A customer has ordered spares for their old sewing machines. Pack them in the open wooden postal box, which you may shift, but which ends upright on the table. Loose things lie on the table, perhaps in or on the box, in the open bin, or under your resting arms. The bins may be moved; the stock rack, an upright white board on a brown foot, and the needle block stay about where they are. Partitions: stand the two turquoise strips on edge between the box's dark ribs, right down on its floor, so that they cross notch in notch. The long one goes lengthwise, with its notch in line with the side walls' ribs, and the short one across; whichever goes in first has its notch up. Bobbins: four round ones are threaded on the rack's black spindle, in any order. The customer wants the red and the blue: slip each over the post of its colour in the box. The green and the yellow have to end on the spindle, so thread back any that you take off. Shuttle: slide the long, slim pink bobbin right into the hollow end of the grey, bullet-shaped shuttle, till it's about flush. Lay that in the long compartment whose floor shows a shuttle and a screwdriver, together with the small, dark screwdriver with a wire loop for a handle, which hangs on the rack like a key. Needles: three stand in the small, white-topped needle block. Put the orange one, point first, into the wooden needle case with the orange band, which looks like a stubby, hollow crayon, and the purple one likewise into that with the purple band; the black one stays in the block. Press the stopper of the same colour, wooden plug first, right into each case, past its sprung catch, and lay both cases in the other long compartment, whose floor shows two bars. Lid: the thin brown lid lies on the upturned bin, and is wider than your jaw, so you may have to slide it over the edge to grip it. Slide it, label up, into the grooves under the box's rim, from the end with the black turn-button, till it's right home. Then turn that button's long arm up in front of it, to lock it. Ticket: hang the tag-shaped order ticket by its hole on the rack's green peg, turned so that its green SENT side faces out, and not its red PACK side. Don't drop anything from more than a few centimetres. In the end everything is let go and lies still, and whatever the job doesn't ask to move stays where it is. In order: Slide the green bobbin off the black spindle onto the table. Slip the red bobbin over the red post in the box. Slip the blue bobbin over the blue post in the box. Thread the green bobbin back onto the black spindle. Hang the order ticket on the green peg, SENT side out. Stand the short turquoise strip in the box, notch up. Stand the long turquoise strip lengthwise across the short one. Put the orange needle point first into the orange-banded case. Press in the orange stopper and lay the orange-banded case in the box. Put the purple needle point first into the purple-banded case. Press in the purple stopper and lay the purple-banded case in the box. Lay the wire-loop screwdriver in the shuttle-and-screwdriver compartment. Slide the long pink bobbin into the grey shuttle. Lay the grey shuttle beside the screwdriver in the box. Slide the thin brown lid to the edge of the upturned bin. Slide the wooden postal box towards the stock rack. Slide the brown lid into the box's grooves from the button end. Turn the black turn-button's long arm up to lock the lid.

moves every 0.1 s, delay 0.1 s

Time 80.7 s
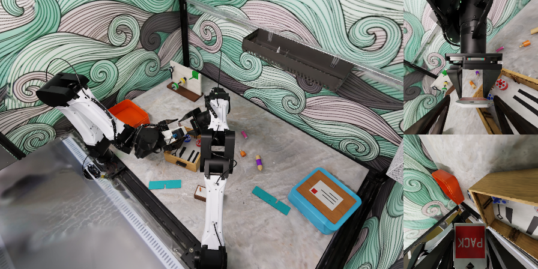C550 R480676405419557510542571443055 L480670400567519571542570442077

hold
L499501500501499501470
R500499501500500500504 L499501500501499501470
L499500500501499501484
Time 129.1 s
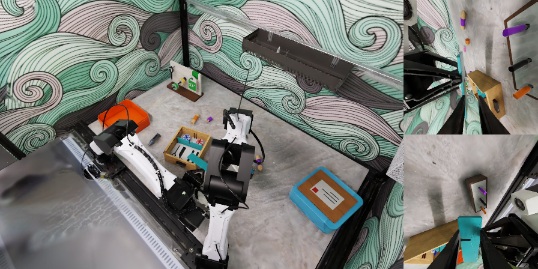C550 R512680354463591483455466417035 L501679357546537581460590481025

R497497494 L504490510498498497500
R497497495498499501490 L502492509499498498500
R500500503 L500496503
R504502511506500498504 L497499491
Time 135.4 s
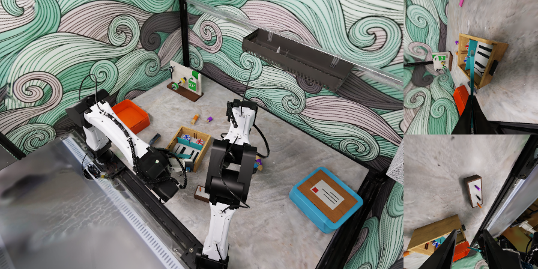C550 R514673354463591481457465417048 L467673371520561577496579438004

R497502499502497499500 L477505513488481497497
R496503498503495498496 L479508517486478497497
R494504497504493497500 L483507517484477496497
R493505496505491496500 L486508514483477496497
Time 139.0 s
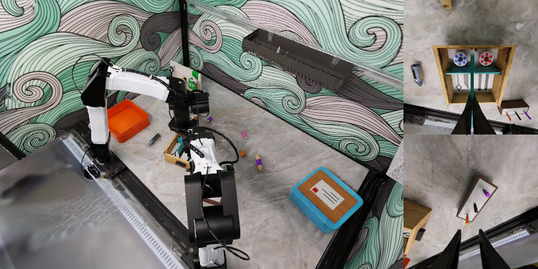C550 R500687342496600497520498402032 L483682393504600505591498459004

R498499505505499500500 L504516497496499502497
R499499504503499500500 L503516497496499502497
R500500502 L503516496496499503497
L502513497496499502497
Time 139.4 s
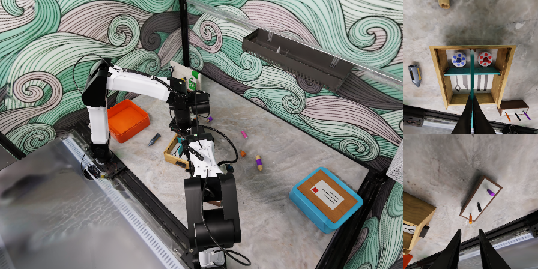C550 R499686343497600502521502402032 L484684392504600503591498460004

L501507498497499501497
hold
hold
hold
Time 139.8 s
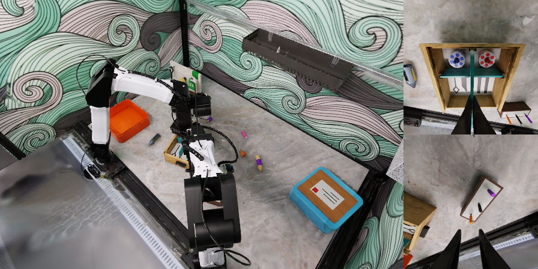C550 R499687343497600502521502402032 L484686392503600500592498461004

hold
hold
R500507500 L500501500
R499513500500501500500 L500502500
R499518500 L500504500
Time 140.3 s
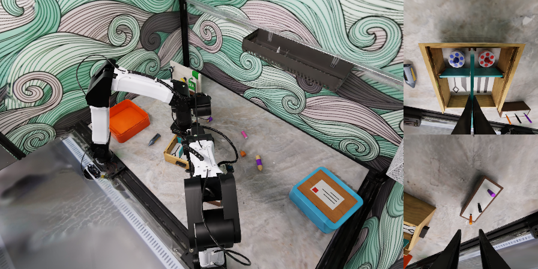C550 R499688342497600501521502402032 L484686392503600500592498461004

R499519502 L500505500500500501497
R499518504 L500505500
R499518504 L501505500
R499514504 L501505500
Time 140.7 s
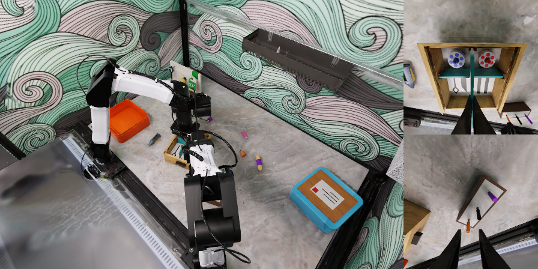C550 R499692342497600502522502402032 L484687392503600500592498461004

R499509503 L501504500
R499506503 L500503500
R499505502 L500503500
R499505501 L500506500500500502497
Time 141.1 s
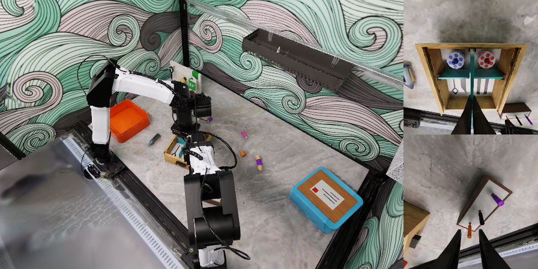C550 R499694343496600503522504402032 L484687392503600500592498461004

R500505500 L500509500500500503497
R500504500 L500514500500500503497
R500502500 L501515501
L500512501
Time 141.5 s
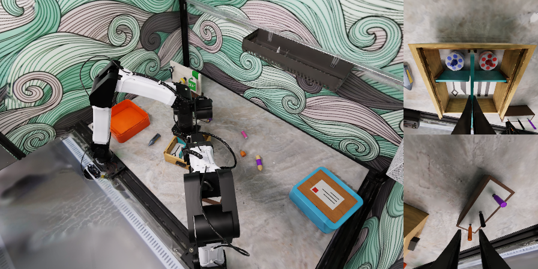C550 R499695343497600502521502402032 L484691392500600500592500461004

L500511501
L500510501
L499511501
L499510501500501500497
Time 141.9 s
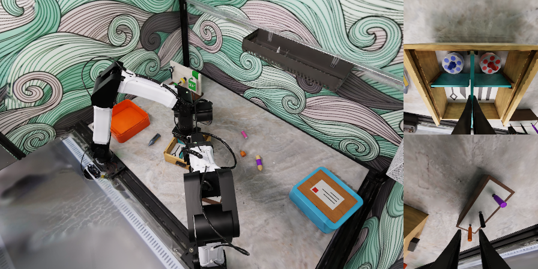C550 R499695343497600502521502402032 L484693392500600500592500461004

L499510501
L499510501
L499509501
L499507501
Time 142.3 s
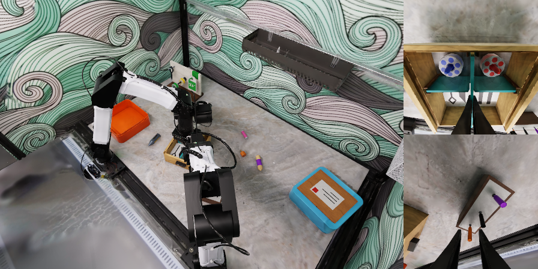C550 R499695343497600502521502402032 L484696392501600500592499461004

L499505501
L499503501
L499502501
L499502501
L499502501
L499502501
L499502501
L499502501
L499502501
L499502501
L499502500
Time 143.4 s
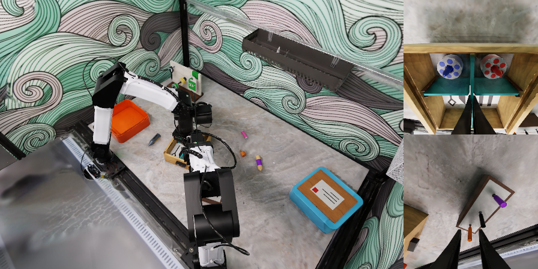C550 R499695343497600502521502402032 L484697392501600500592499461004

hold
R500500500499500500468 L499502500500500501514
R500500500499500500468 L499502500500500501510
R500500500500500500488 L500501500500500501507
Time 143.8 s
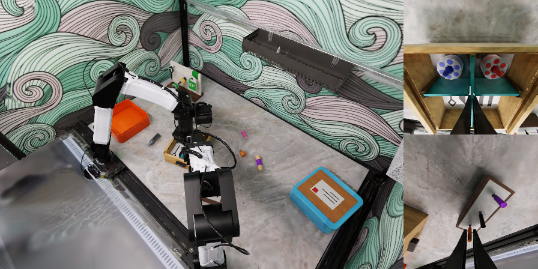C550 R499695343497600501521502402005 L484698392499600499592500461014

L501497500
R500499501500500500495 L502494500
R500499500500500500495 L502494500
L500484499
L498475499
L499462502
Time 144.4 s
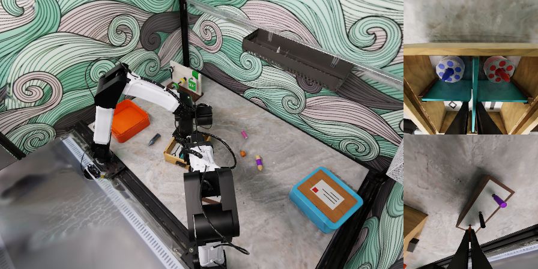C550 R499695343497600501521502402005 L483698392498600499592502461013

L501451506
L504451519503500497510
L503457530504500497510
L500469531504500498506
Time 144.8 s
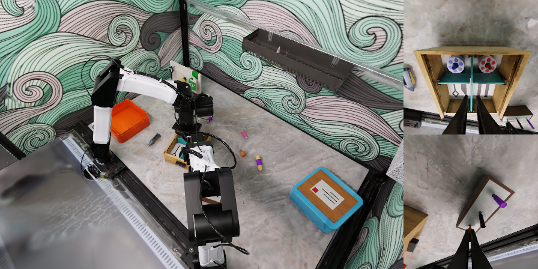C550 R499695343497600501521502402005 L486686396502600500592499461022

L499477535504501499500
L501481537505502499500
L504482542506502498500
L506490545507502498514
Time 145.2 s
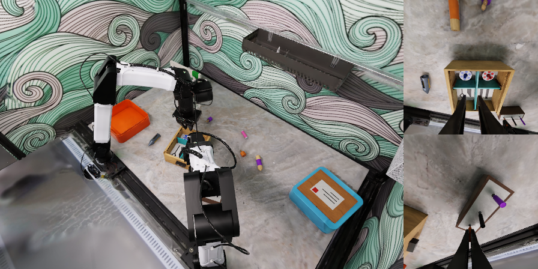C550 R499695343497600501521502402005 L486681406503600503593498462022

L507499546507502499514
L508504546507503499507
L509502533505503499500
L511507532506503497500
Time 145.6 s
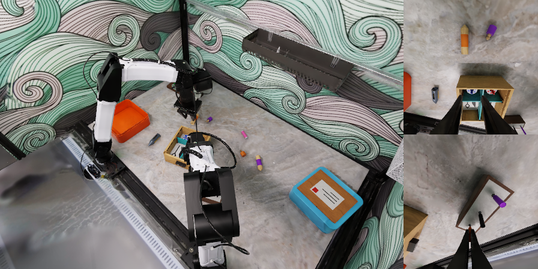C550 R499695343497600501521502402005 L486681422503600508593500462036

L513512533506502496500
L513518537507502496500
L511516532506501497500
L510516526505501497505
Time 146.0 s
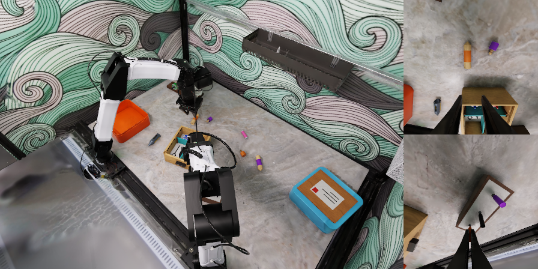C550 R499695343497600501521502402005 L487685429505599510592499462036

L509515520505502498505
L508516519504501498500
L505517517503501499500
L503516515503500500500
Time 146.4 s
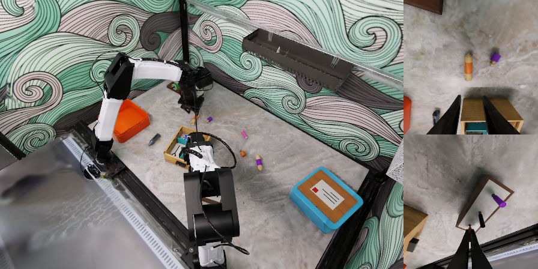C550 R499695343497600501521502402005 L489689435507599513592499461040

L503513513503500500500
L504511511503500499500
L503511510
L502511510
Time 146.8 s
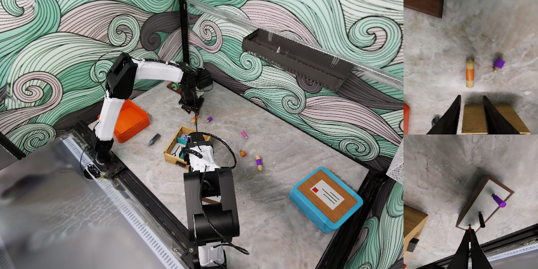C550 R499695343497600501521502402005 L489692438507599514592499461040

L502512511
L502510509
L502508507
L502506505
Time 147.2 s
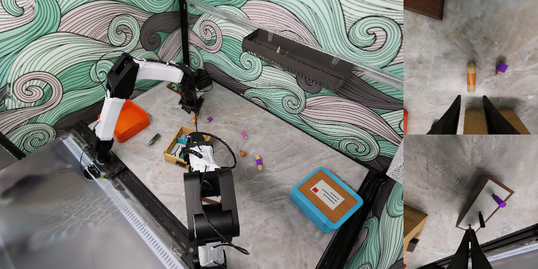C550 R499695343497600501521502402005 L489694439507599514592499461040

L502505504
L501505503
L500503502
hold
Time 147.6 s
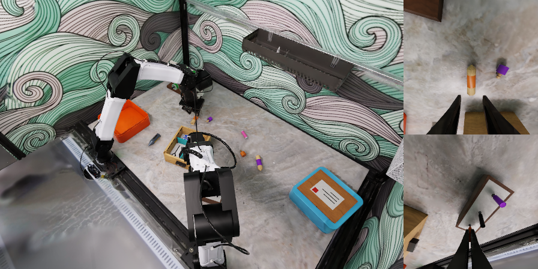C550 R499695343497600501521502402005 L489695440508599515592499461040

hold
hold
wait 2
R500498500 L500507500
R500495499 L500514501
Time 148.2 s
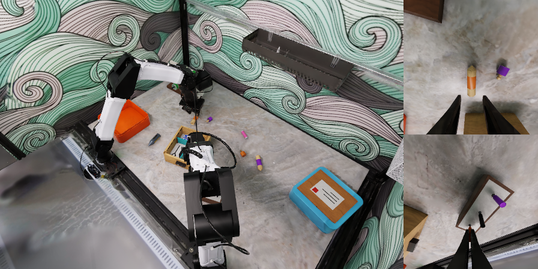C550 R499695343497600501521502402005 L490695440508598516592499461040

R501492499 L500520501500501501500
R501489498 L501522502
R501487499 L502519502
R501486498 L503515502
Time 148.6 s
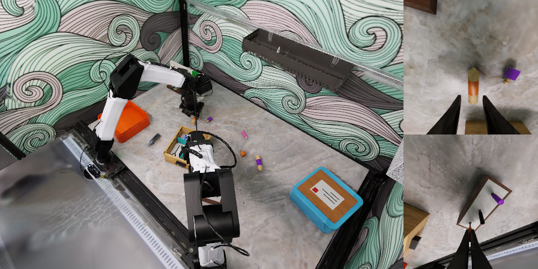C550 R499692343497600501521502402005 L489702440506599515592501460040

R501486497499501500495 L504512503
R501485496 L504511503
R501483496 L503508502
R502482495 L501504501
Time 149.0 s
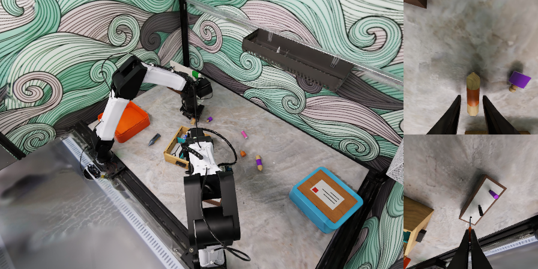C550 R499689343497600501521502402005 L489706441506599515592500460040

R502483496
R502485495
R501489495
R501490496
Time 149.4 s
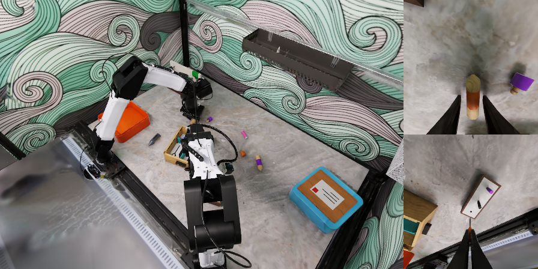C550 R499684343497600501521502402005 L489706441507599516592500460040

R501490497
R501489499
R501489499
R502492498
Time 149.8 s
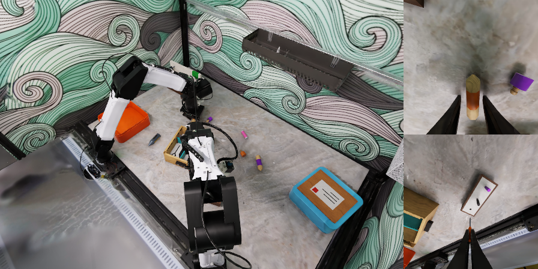C550 R499681343497600501521501402005 L490706441507599516592500460040

R502495497
R502498497
R501498498
R501498499
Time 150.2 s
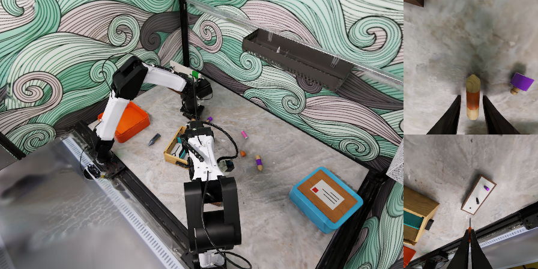C550 R499680343497600500521501402005 L489706441507599516592500460040

R501498499
hold
hold
hold
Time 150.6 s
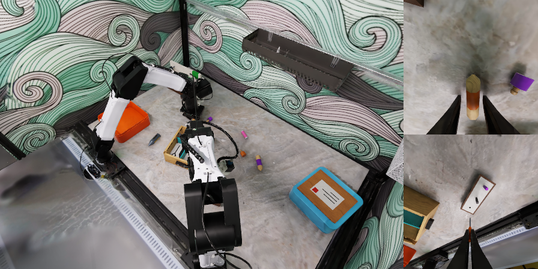C550 R499680342497600501521501402005 L489706441507599516592500460040

hold
L500500500500500500470
L500500500500500500470
L500500500500500500483
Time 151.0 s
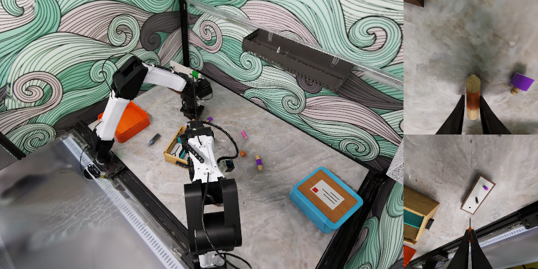C550 R499680342497600501520501402005 L489706441507599516592500460020

L501500500500500500491
L501500500500500500491
L500500500500500500491
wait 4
R498494507502498497495 L498491499
R496488513503497494495 L496481498499500502490
R492474528507494489495 L496468490494500501490
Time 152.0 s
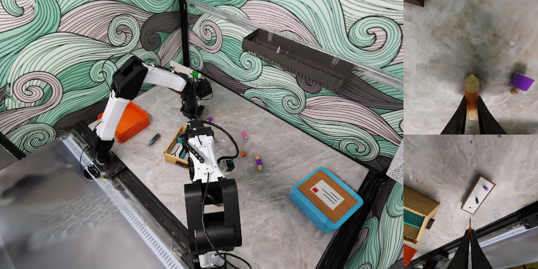C550 R499678344498600503521503402005 L489706441506599515592501460020

R488466538509491484495 L498456484490499500490
R489467539508492482495 L501453478486498497490
R493472534507493482495 L501454472483497495490
R497476528505494483495 L499457467481496495490
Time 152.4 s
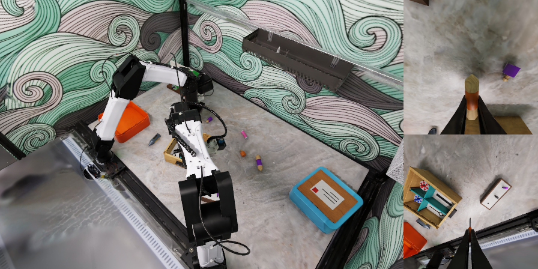C550 R494667356508599515531512406005 L489699438504600507591499460020

R500486518502496487495 L499465474485496496490
R498485520503496487495 L501465474485496495490
R496482522504495486495 L502464473485496494490
R492477530506493485495 L503460470483495494490
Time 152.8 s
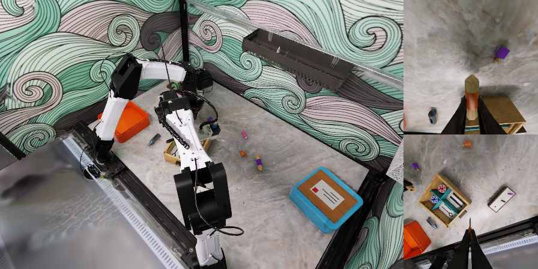C550 R492658364519596521537513408005 L489693430506600492592492462020

R495484523505494488495 L503463476487496494490
R496484523505494488495 L504463474485495493490
R495483525505494487495 L503463470482495493490
R492482527505494488495 L504465470482495493490
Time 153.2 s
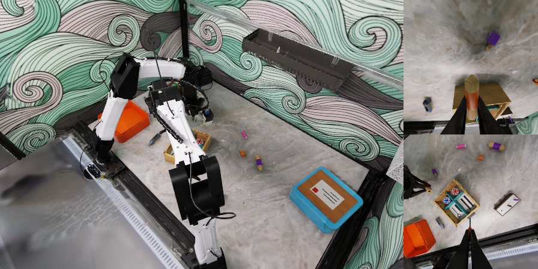C550 R489651372525592530543517411005 L490687425509598480593484466020

R492486523505494489495 L505464466479495493490
R495491516503495489495 L505465461476494493490
R498496511501497491495 L505464455473494492490
R499500508501498493495 L505465451471494493490
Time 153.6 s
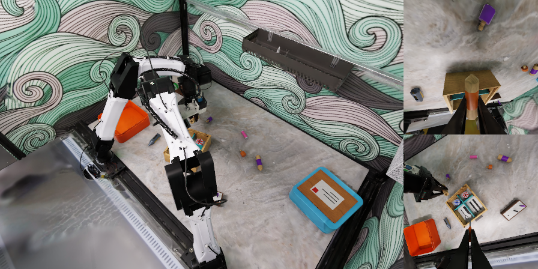C550 R486646377529589536548519414005 L491683416514592463593475474020

R501504505500498494495 L503464450470494493490
R500504504500499495495 L501465448468494494490
R500505504500499496495 L501465447468494494490
R499505504500499496495 L502464448467494494490
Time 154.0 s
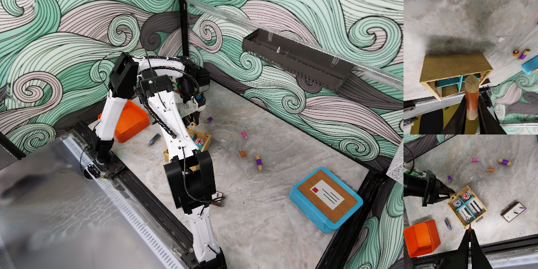C550 R486645378531588536549518415005 L492678406521579443593465486020

R499505504500499497495 L503463448468494493490
R499505503 L503462449467494493490
R499503503 L504463452470495494490
R500502502 L505464458472495493490
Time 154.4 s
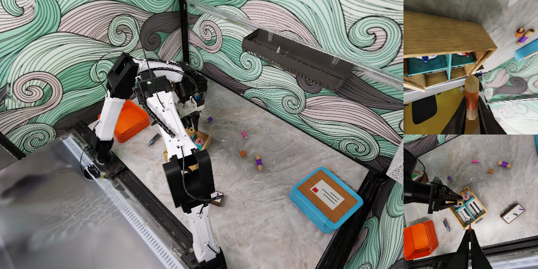C550 R486646378533587536550516415005 L492674393525562425592461499020

R499502501 L505468469479495494490
L504471476483496495490
L504472481486496495490
R501502502 L503474484488497496490
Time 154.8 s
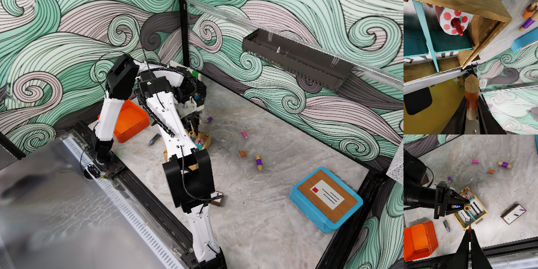C550 R486647379533587536550516415005 L493672388529551419591458506020

R503504503 L502476486490497497490
R504507504 L502476489492498498490
R504508504 L501477490493498498490
R503505503 L501478490493498498490
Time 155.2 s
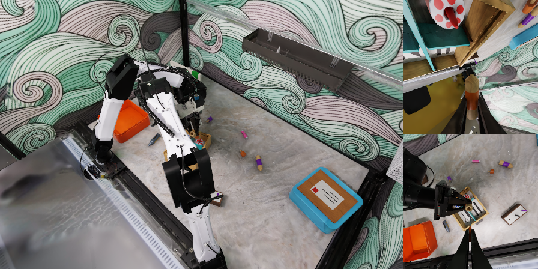C550 R486649379533587536551515415005 L493671387530549418590458508020

R504503504 L501478490493498498490
R505503504 L500480491494498498490
R506503504 L499486493495499500490
R507503503 L499494496496499501490
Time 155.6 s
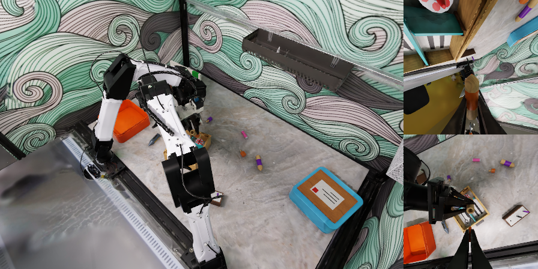C550 R486651380533587536551515416005 L494665385533545417589455511020

R506502504 L499500499497500502490
R505500503
R504498502 L500503501
R503497501 L501504501
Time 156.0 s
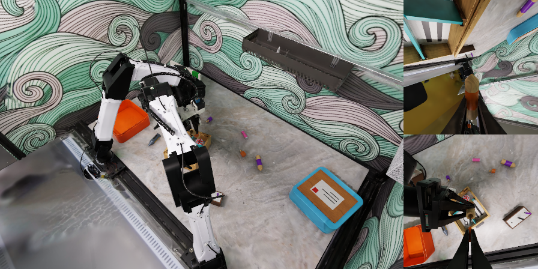C550 R487653381534587536551515416005 L493664384532543415590458513020

R503497500 L502504502
R504496499 L502504502
R504496499 L502504502
R503496499 L502503502
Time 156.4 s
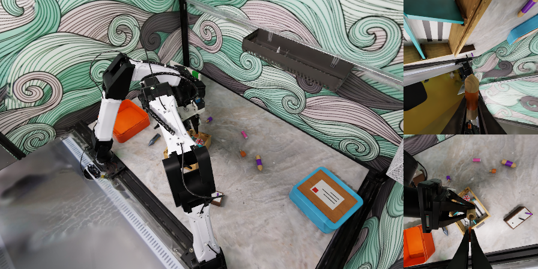C550 R488653381534587536551515415005 L493665384532543415590458513020

R501496499 L501502501
R499497498
R499497498
R499497498
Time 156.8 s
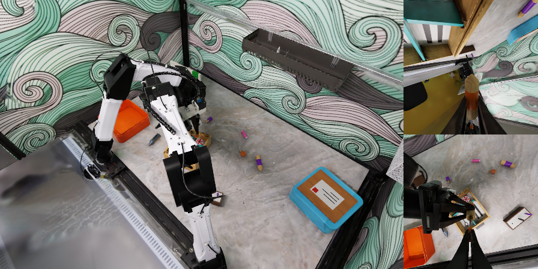C550 R488653381534587536551515415005 L494665384532543415590458512020

R499496499
R499496500
R499497500
hold
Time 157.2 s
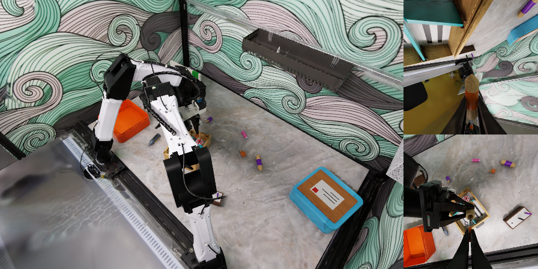C550 R488652381533587536551516415005 L494665384532543415590457512020

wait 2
L499499500
L498498499500500501490
L498497499
L497497498499500502490
L496496498
L496495498
L497495498
L497496499
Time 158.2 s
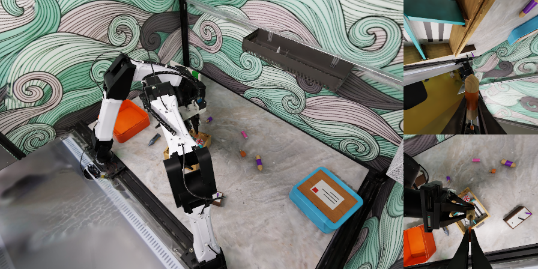C550 R488652381533587536551516415005 L493665384531542415590459513020

L498496499
L498496499
L497494498
L496491497
L495489496499500500490
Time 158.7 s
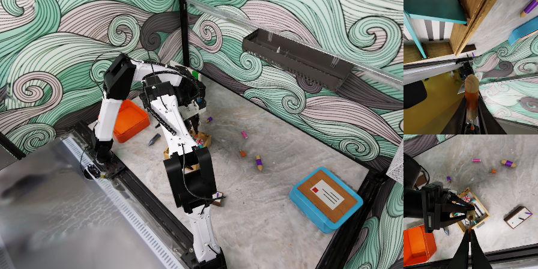C550 R488652381533587537551517415005 L493665383531542415591460513020

L495486495
L494483494
L494482493
L494482493499500499490
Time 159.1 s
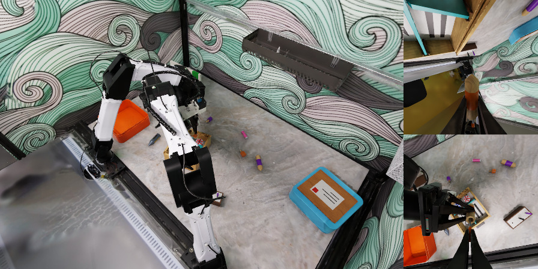C550 R488652381533587536551516415005 L492663383531542415591460513020

L494484493
L495488495
L497490496
L498491496
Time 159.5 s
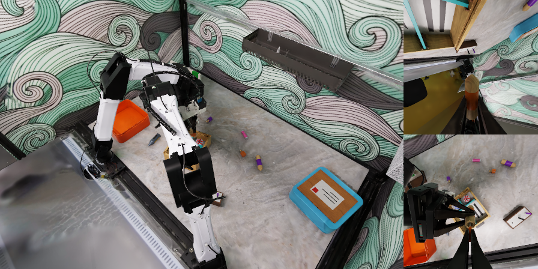C550 R488652381533587536551516415005 L491661382530542414591460513020

L498492497
L498492497
L498492497
L498492497
L499495497
L500498498
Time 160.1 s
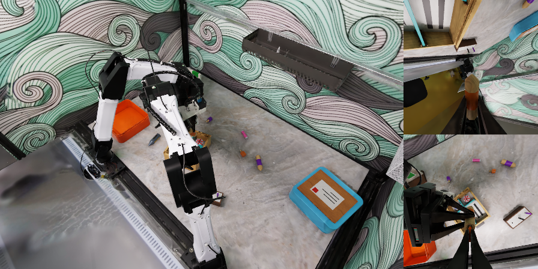C550 R488652381533587536551516415005 L490658381531542415590459512020

hold
hold
hold
L500502500
